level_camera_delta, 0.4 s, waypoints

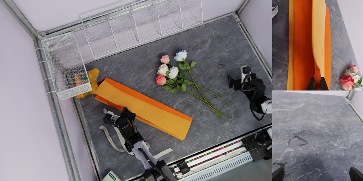R 584 1177 448, -15 46 88, 97 -11 22, 95. L -56 1152 234, -16 58 80, 29 -75 60, 9. Camera 1231, 0 96 29, 100 0 0

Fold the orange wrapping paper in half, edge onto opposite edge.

R500500500 L500514494501501499491
